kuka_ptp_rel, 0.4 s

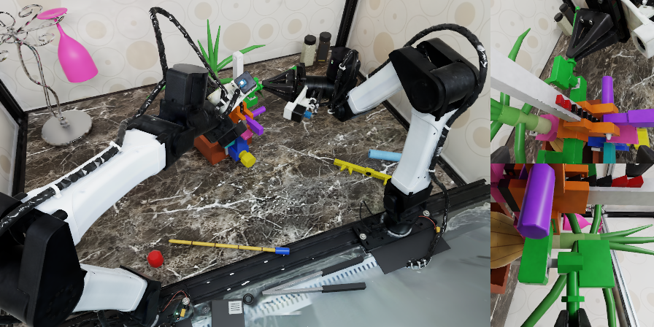R joints 6 101 41 61 -62 -91, 380 -116 202, 38 92 2, -4 -1 100, 9. L joints -45 72 55 -9 2 38, 289 17 249, 62 -65 -45, -76 -36 -54, 94. Camera -237 166 730, 59 -21 -78, -34 -94 0

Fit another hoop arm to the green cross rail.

R: PTP_REL {A1 0.05, A2 0.09, A3 0.18, A4 1.08, A5 0.09, A6 0.40}
R: GRIP(0.0)
L: GRIP(94.8)
